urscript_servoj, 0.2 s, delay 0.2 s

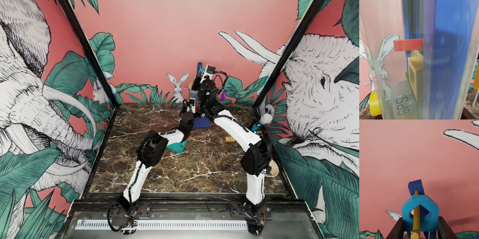R joints 33 115 113 9 32 12, 555 -61 430, 100 -1 9, 2 -97 -26, 39. L joints -36 134 92 48 -24 1, 561 -34 210, 97 -22 8, -23 -97 2, 71. Camera -106 52 886, 62 0 -78, 0 -100 0
servoj([0.5772, 2.0143, 1.9663, 0.1630, 0.5597, 0.2045]) # right
rq_move(149) # right
servoj([-0.6264, 2.3351, 1.6041, 0.8301, -0.4275, 0.0249]) # left
rq_move(62) # left

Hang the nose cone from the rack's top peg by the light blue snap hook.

servoj([0.5676, 1.9865, 1.8959, 0.2187, 0.5065, 0.0021]) # right
rq_move(255) # right
servoj([-0.6281, 2.3320, 1.5975, 0.8214, -0.4213, 0.0321]) # left
rq_move(173) # left
